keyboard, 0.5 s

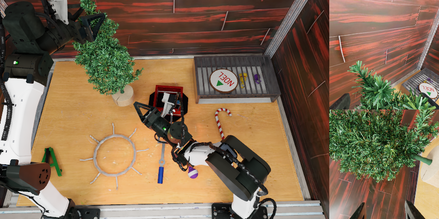R -104 694 369, -75 -16 64, 4 96 28, 48. L -213 424 526, 59 8 80, 81 -8 -58, 77. Camera 924, -1 89 46, 100 2 0

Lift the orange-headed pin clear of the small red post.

R> d21 r31 s32 i20 q6 l18 x1 L> d1 f8 w3 k1 x41
